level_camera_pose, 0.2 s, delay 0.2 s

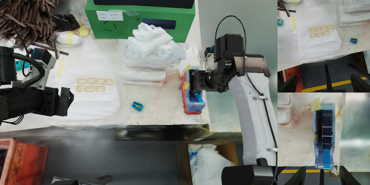R 240 571 273, 0 97 26, 100 0 0, 59. L -230 433 176, 9 88 47, 98 -1 -17, 91. Camera 743, 0 92 39, 100 0 0
R560643318500597526600500500059 L442608294509588547598499483091

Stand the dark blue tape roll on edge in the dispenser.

R561633320500594535600500500060 L443608294509588547598499483092
